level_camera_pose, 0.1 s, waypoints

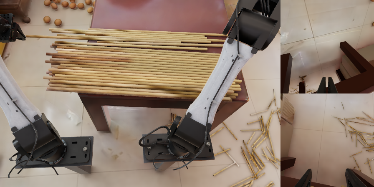R 479 575 565, 58 80 11, 17 1 -99, 54. L -449 618 562, 23 92 31, 2 -33 95, 6. Camera 608, 4 89 46, 100 -4 0
R620644391558580511517501401054 L388654391523592531502467595006

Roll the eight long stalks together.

R616648391558581506513498401054 L389655391526592530503468595007
